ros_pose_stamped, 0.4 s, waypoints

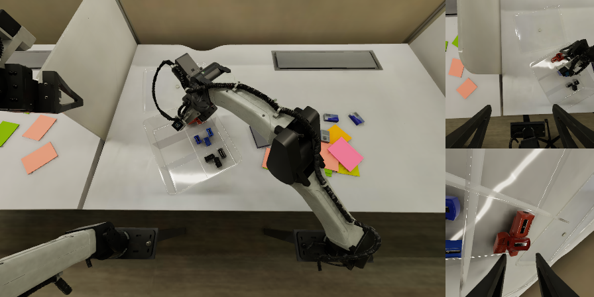R 438 106 49, 34 25 -90, 57 71 41, 45. L 275 348 296, 46 -2 -89, -3 -100 1, 94. Camera 57 5 554, 41 1 -91, 1 -100 -1
right_pose: {position: {x: 0.4375, y: 0.1062, z: 0.0494}, orientation: {x: 0.334, y: 0.917, z: 0.182, w: 0.122}}
right_gripper: {position: 0.0450}
left_pose: {position: {x: 0.2753, y: 0.3476, z: 0.2962}, orientation: {x: 0.972, y: -0.011, z: 0.236, w: 0.008}}
left_gripper: {position: 0.0940}

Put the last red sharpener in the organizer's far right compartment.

right_pose: {position: {x: 0.4351, y: 0.0886, z: 0.1291}, orientation: {x: 0.390, y: 0.881, z: 0.233, w: 0.131}}
right_gripper: {position: 0.0261}
left_pose: {position: {x: 0.2753, y: 0.3475, z: 0.2963}, orientation: {x: 0.972, y: -0.013, z: 0.236, w: 0.008}}
